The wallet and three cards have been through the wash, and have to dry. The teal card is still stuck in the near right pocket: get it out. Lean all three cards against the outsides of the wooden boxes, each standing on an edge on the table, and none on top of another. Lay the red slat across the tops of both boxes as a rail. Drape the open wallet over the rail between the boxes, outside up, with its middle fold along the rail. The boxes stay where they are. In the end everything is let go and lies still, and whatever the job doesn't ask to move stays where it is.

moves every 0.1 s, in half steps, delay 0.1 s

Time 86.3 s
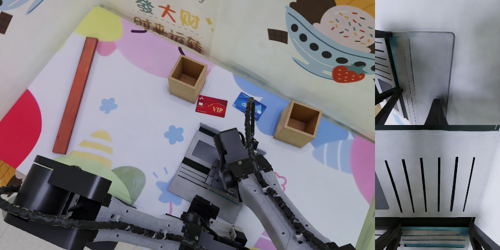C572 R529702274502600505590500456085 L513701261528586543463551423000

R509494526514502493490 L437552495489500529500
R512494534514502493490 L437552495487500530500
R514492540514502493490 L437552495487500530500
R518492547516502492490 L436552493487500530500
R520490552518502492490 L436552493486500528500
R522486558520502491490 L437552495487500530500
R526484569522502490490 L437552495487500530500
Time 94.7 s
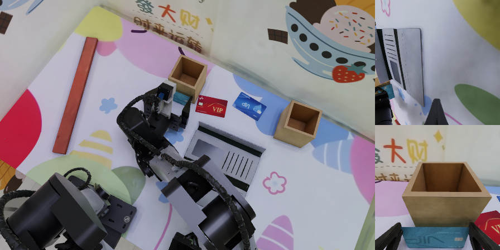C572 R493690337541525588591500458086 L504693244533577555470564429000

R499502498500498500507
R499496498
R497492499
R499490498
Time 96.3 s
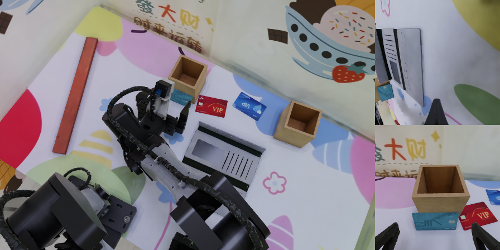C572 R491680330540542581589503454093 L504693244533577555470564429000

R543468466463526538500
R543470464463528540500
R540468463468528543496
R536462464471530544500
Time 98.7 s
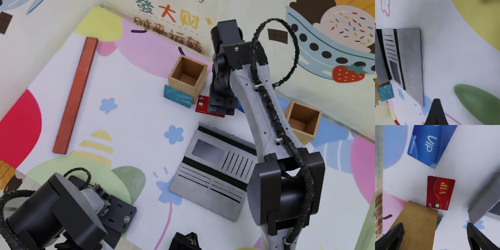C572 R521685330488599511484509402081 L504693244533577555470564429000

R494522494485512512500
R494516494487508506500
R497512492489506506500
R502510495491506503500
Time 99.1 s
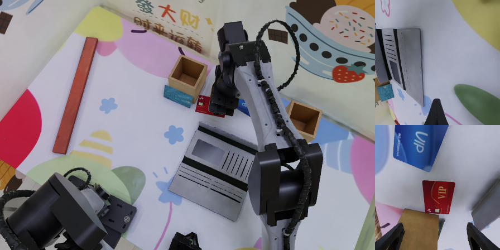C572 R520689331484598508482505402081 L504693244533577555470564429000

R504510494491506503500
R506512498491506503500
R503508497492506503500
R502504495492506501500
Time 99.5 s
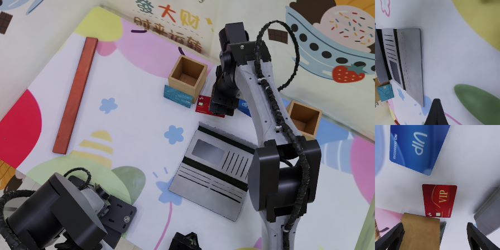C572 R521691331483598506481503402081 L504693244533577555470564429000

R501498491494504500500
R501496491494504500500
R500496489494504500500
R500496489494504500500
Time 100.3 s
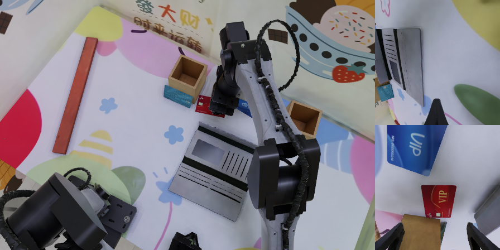C572 R521691331483598505479501402081 L504693244533577555470564429000

R501502496
hold
hold
hold
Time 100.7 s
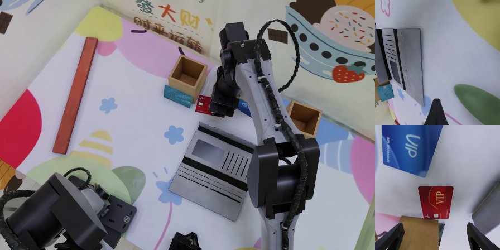C572 R521692330483598504479500402081 L504693244533577555470564429000

hold
R501516502
R503532501
R503532501
R502538499
R501536502503500501500
R500536500
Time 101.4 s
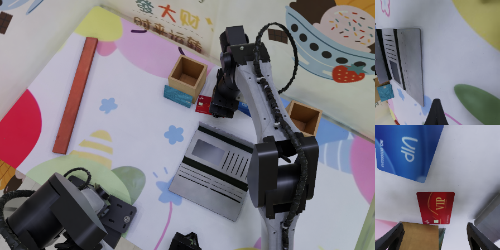C572 R521696330483598503479499402081 L504693244533577555470564429000

R500534500
R499526504
R499526504
R500530500
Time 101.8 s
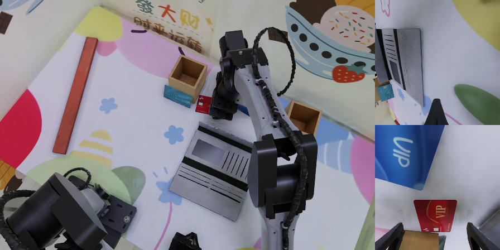C572 R521698330483598504479501402081 L504693244533577555470564429000

R501532497
R501530497
R501524497
R501518497
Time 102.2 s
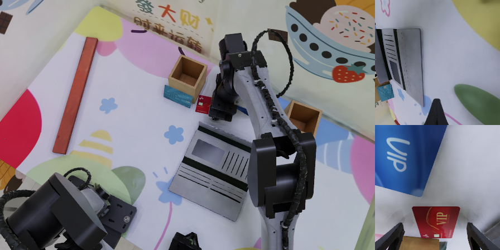C572 R521701330483598505479501402081 L504693244533577555470564429000

R501514497
R501514496
R501514496
R501514496
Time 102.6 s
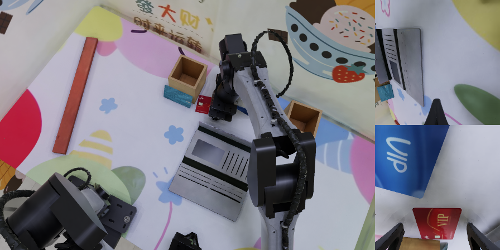C572 R521702330482598505479501402081 L504693244533577555470564429000

R501510496
R501508497
R499506498
R499506498
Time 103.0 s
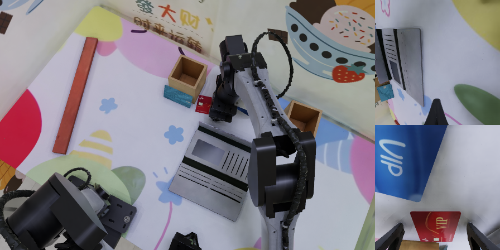C572 R522702330482598504478500402081 L504693244533577555470564429000

R499506498
R499506498
R499506498499500498465
R499506498499500498465
R499504498499500498481
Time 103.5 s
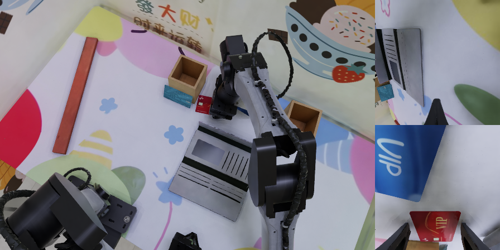C572 R521702330481598504478500402052 L504693244533577555470564429000

R501504497499500498494
R501504497499500498494
R501504497499500498494
R505490496499500498504
R509478495
R512452492
R516428490
R518416485500490494500
R519406487504478492500
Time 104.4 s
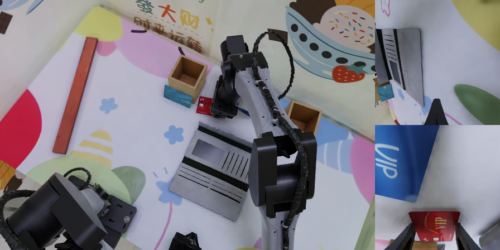C572 R523700328482598501479497402052 L504693244533577555470564429000

R526400476507464489500
R534396463508454487500
R547392447509450482500
R557394440509448478500
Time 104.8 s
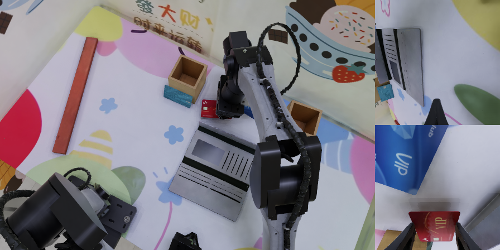C572 R526693324487599498495497400052 L504693244533577555470564429000

R564408433510448473500
R566420435511448471500
R567430438512448468500
R567434449518450466500
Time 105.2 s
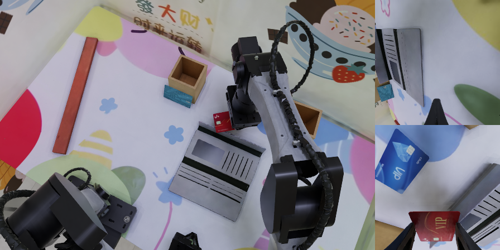C572 R536686311502600496521495402052 L504693244533577555470564429000

R565436461524452464500
R563440468526452465500
R562442476530454464500
R559446481532456464500
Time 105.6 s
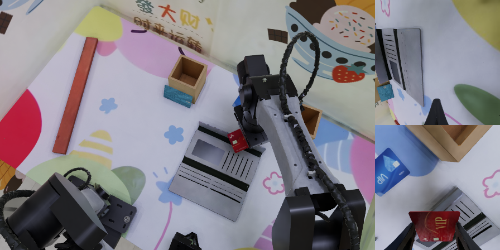C572 R543683302515599502540496408052 L504693244533577555470564429000

R557448488536458462500
R553448494537458462500
R551448501540458463500
R546448505542458462500
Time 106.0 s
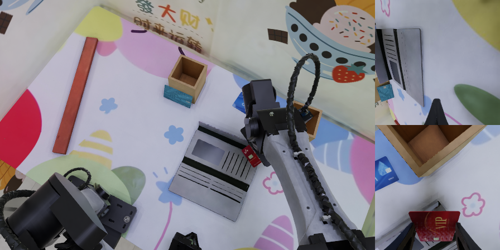C572 R551682295529594516556496417052 L504693244533577555470564429000

R544450510544460463500
R543450515546460463500
R539448520549462464500
R538446525551462465500
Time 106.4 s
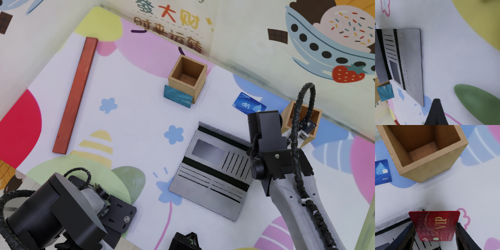C572 R556683289538586534571496430052 L504693244533577555470564429000

R536444530555464468500
R535442532555464468500
R530440538557464469500
R525438542560462471500
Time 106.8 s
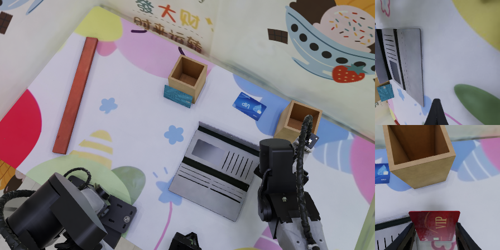C572 R562684286541574553581497442052 L504693244533577555470564429000

R520438546562462472500
R515434548565460475500
R516442564562464478500
R516446577559468481500
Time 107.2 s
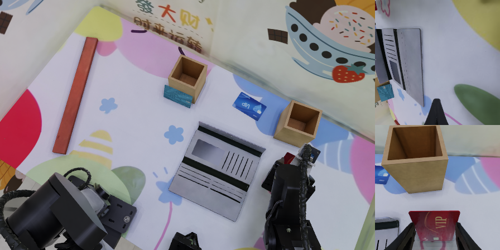C572 R568689286538559571589497455052 L504693244533577555470564429000

R509440581552474484500
R503438575546480486500
R498448562537484489500
R500450549532490493500
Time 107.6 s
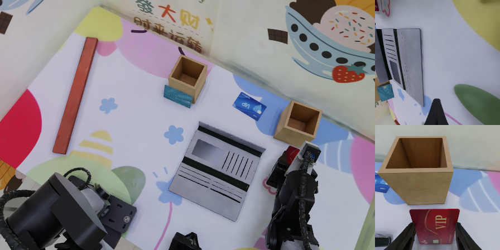C572 R569689293535550579592498460053 L504693244533577555470564429000

R502458542526492495500
R502464535521494495500
R504470535520494495500
R502470529518494496500
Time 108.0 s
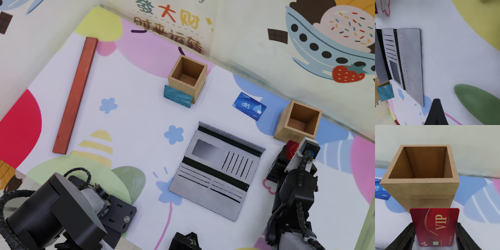C572 R570690296535546582592499461052 L504693244533577555470564429000

R500474525514494497500
R500478525511496496500
R500480523511496496500
R501484521509496497500
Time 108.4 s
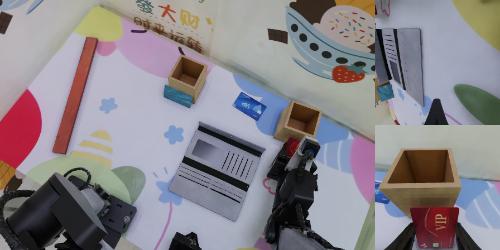C572 R570690297535543583592500461052 L504693244533577555470564429000

R500486519508496497500
R500486517506496498500
R499486515506496498500
R498486513504496499500
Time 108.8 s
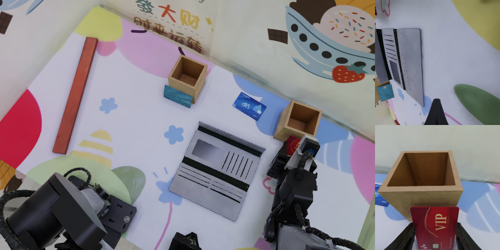C572 R570690298535542584592500461052 L504693244533577555470564429000

R498486513504496499500
R498486513
R498488513
R498488513
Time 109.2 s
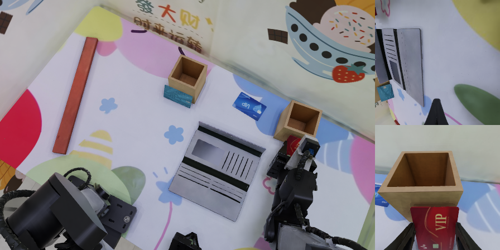C572 R570690298535542584592500462052 L504693244533577555470564429000

R500488511
R499488509
R500488506
R500488506
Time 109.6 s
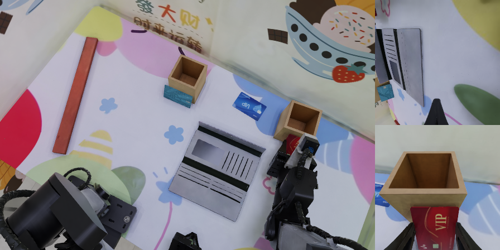C572 R570690299534542584593499463053 L504693244533577555470564429000

R501488504
R501488504
R501488504
R501488504
R501488504
R501490504
R501490504
R501490504
R501490504
R501492504
R501496502
hold
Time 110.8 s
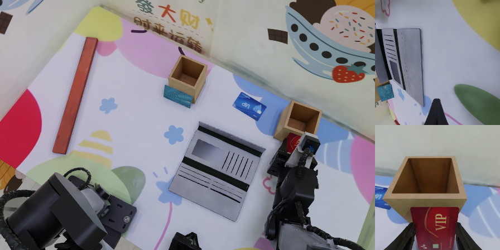C572 R570688300534541585593500463053 L504693244533577555470564429000

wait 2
R500504500506500498500 L497494503496490501500
R500504500511500496500 L495488504492480503500
R499510498514500493500 L486480513488468502514
R499514492514500493500 L479472518483458500505
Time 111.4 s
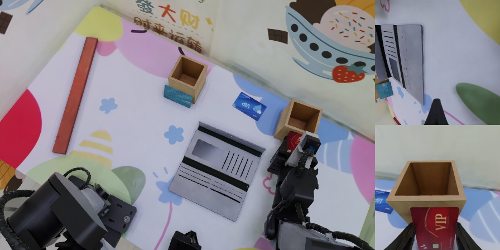C572 R570689300534536587593501463053 L503692246528579555477561425005

R499506492513500494500 L463472534481452500506
R502498493509500495500 L452472544478450499500
R499500492503500497525 L442474552478450499511
R499508490497500499525 L432482560481452500507
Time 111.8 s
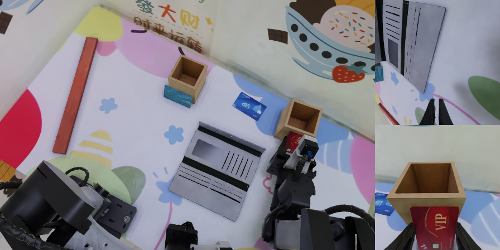C572 R570687301534529589593501464060 L500687251519583552496554416011

R498518488494500500517 L440492546487466505500
R495512480490500501500 L441496548489468504508
R491502475486500503500 L439496551489470504508
R492492477486500503500 L440496553488470502500
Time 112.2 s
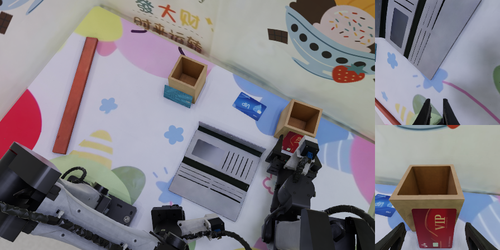C572 R570687300534530589593501464076 L491685260510587549513547413021

R494486477486502503500 L439494555487470500507
R493504473480502505500 L437496556487472500507
R490516472477500506500 L434496559488472502500
R490514472477500506500 L433496562490474501508
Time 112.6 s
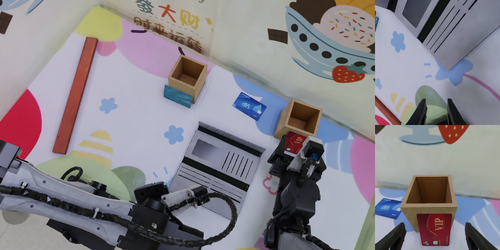C572 R570680298535529589593501464076 L482684271505590544532540414028

R490512472477500506500 L434498559491478503507
R489508474477500508500 L433500562489480504500
R492512482481502507500 L454502537491492505500
R492510490477498506500 L456502537491494505507
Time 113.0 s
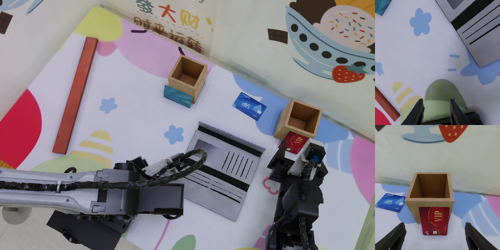C572 R568678294534536587593500464076 L472682283501591541550535420036

R494506496475496507500 L457504540491496503507
R494494500475492507500 L446504557489486500500
R492496501479492505500 L464502538491498499500
R489504498473488503500 L473504537491504499507
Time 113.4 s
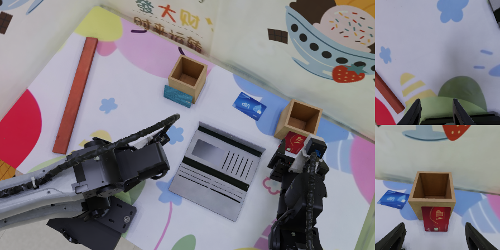C572 R568675295531541586594499466076 L462682291495592538562532428041

R485508499467486503500 L475504543490504497507
R484496503465482502500 L462504562491492493500
R486490503473486501500 L482502546495502491500
R483498500473484501500 L488502551496508489507
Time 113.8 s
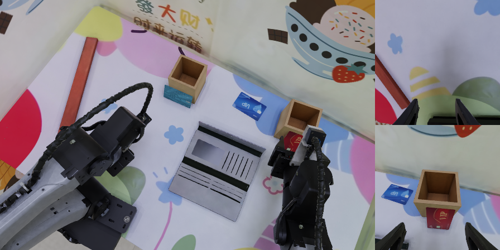C572 R566673298526551582596495473076 L453682297491594533570529435047

R480508496468482500500 L488502557498506488507
R476502504466480499500 L471500574497494486500
R480500505472484499500 L488496562500502487500
R478506503470482500500 L489488572505502485508
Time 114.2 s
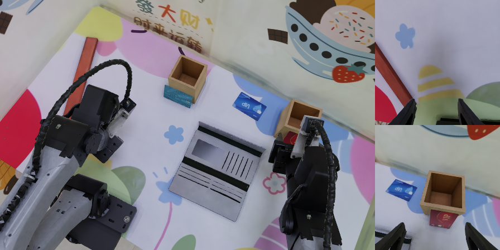C572 R565671300521559578598492480076 L446684303490596526576524440054

R473514503468480499500 L484484582509498484508
R469510509465476497500 L469484593509488482500
R474506505474482498500 L481484579510494486500
R473506503473480497500 L482490581510494486500
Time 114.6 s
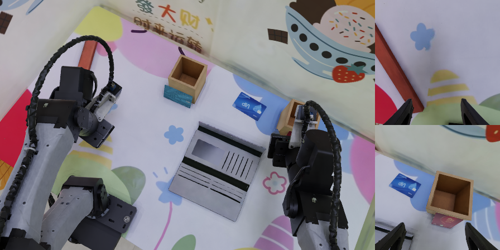C572 R562671302516567572599488489076 L440685311493597522583518447061

R472510504471478495500 L476490583511490483500
R469508513469476496500 L463490593511482483500
R465508516468472494500 L456492598511478483500
R465510514466470495500 L458494599510476482500
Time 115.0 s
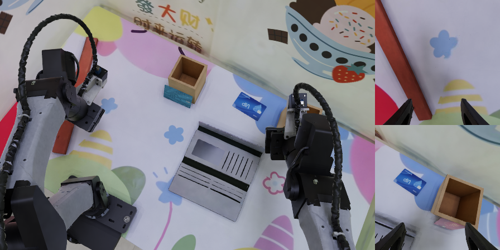C572 R559671307511575565599483502076 L432685322496598520590513458061

R467512509466472495500 L465496588511478483500
R463514511464468494500 L463500589512474481500
R460518512461466492500 L461504588512466479500
R458520514459462491500 L456518592512466479500
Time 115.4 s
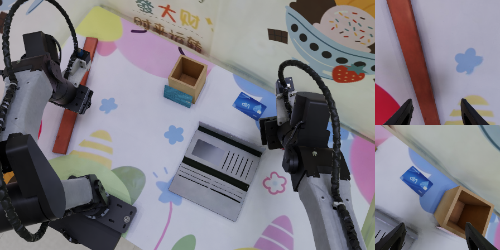C572 R555671312507582557597481516076 L426687330499598520595507470061

R458524514459460491500 L456530592512470481500
R470522498466468493500 L474524571512480487500
R471522495464468494500 L489510553514490491500
R469524496461466492500 L501494540514496493500
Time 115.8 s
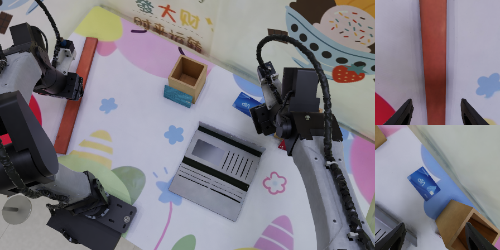C572 R551673317503588547592479534076 L420692337501598520599502484061

R465524508459460491500 L501492534513500494500
R462530507456458490500 L502492529511500494500
R466534499454456489500 L502492529509500497500
R470534493452456489500 L502494525508500497500
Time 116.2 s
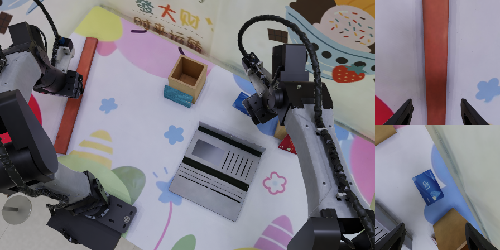C572 R546675326501594533581480555076 L420691340502597524599501484061

R475536490451456487500 L501500516
R478536484450458486500 L505502507
R483538481449458482500 L503502501
R485538476447458480500
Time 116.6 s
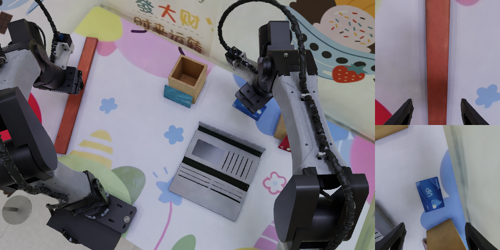C572 R543679332502598522569483571076 L420691342503597526599500485061

R495544472453468487500
R503546465459480493500
R509544459463488498500
R507536466470492500500
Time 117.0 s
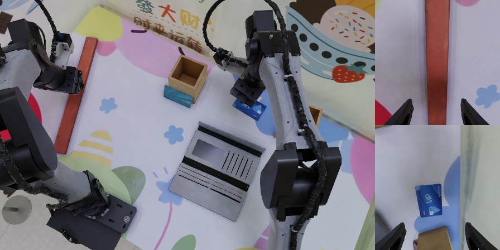C572 R542684334505599510558489581076 L420691342503597526599500485061

R507530472475496500500
R507528472477498502500
R507526472477498502500
R505526473478498503500
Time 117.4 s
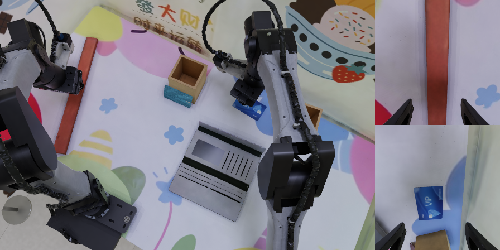C572 R543687336505600507556491582076 L420691342503597526599500485061

R504528475478498503500
R503526471478498503500
R501520468478500503500
R500516464480500503500
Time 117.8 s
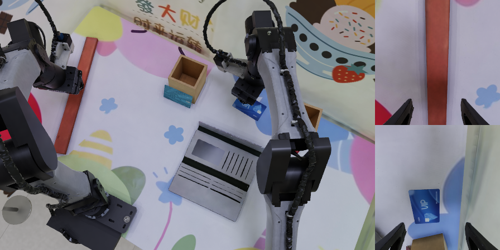C572 R543690337506600506556492583076 L420691342503597526599500485061

R500512464480500503500
R500512464482500504500
R500512464482500504500
R499512466482500504500
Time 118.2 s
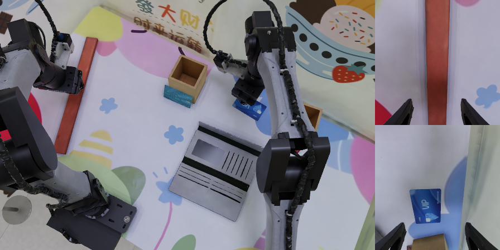C572 R543690336505600505556494583076 L420691342503597526599500485061

R500510470484500501500
R498510477487500500500
R498504488494500500500
R499496496
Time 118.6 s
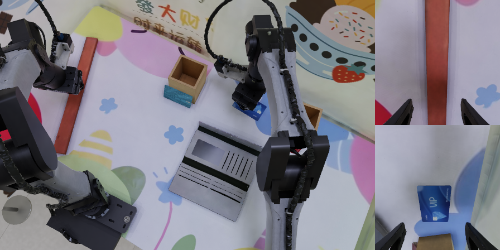C572 R543692332504600497556500583076 L420691342504597525599500485061

R498494501
R499494503
R499494503
R499494503
R499494503
R499494503
R499494503
R499496503
R499494503
R501496502
R501496502
R501496502
R501496502
R501496502
R501496502
R501496502
R500496500
R499512503
R499528503
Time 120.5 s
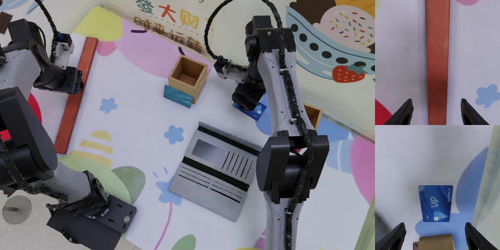C572 R543693332504600497556501583076 L420691342503597525599501485061

R498526501
R499526504
R499520509
R499520509506498498500
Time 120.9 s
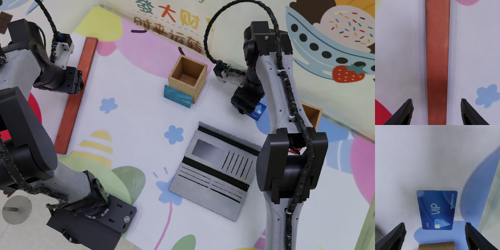C572 R543697332504600496556501583076 L420691342503597525599501485061

R498520505
R500514506
R499510509
R499502509
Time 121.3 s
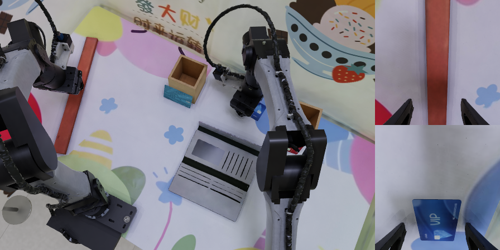C572 R543701332504600496556501583076 L420691342503597525599501485061

R500504506
R499506504
R499508503
R499504503
